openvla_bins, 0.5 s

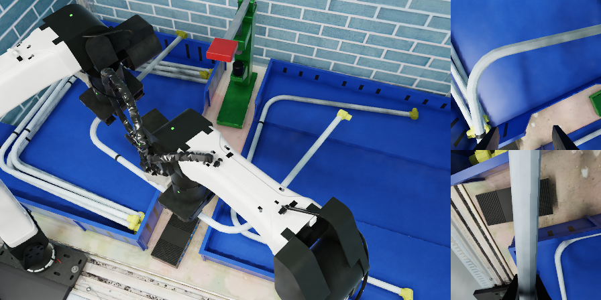R -65 119 677, -3 57 82, 58 -66 47, 13. L -224 -84 716, -15 28 95, 66 -69 31, 48. Camera 800, -1 -52 -85

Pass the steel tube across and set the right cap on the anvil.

88 121 151 143 144 131 0 102 156 158 103 104 138 131
